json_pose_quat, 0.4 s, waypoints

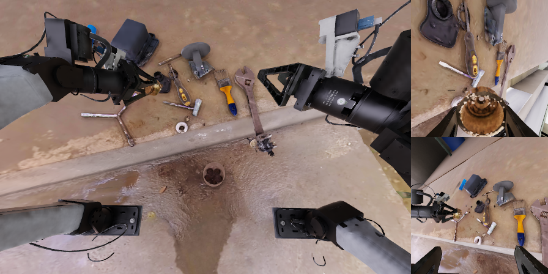R 285 -131 510, 67 66 -34, 43 -71 -55, 86. L 356 173 383, 42 -60 -68, 22 -66 72, 52. Camera 44 2 786, 37 1 -93, 2 -100 -1
{"right": {"position": [0.285, -0.131, 0.510], "rotation": [0.373, -0.816, -0.063, -0.438], "gripper": 0.086}, "left": {"position": [0.356, 0.173, 0.383], "rotation": [0.366, 0.898, 0.186, 0.160], "gripper": 0.052}}

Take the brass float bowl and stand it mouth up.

{"right": {"position": [0.286, -0.263, 0.526], "rotation": [0.113, -0.922, -0.007, -0.371], "gripper": 0.091}, "left": {"position": [0.385, 0.191, 0.360], "rotation": [0.123, 0.977, -0.038, 0.172], "gripper": 0.042}}
